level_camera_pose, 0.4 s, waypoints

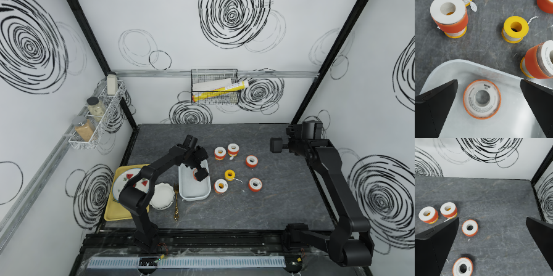R 348 588 477, -4 64 77, 100 0 5, 85. L -23 796 467, 48 85 21, 43 -2 -90, 77. Camera 896, 0 77 64, 100 0 0
R587647369496564577600500505085 L494699367548585521543498410077

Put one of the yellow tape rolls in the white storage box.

L499692366545587519543498410074
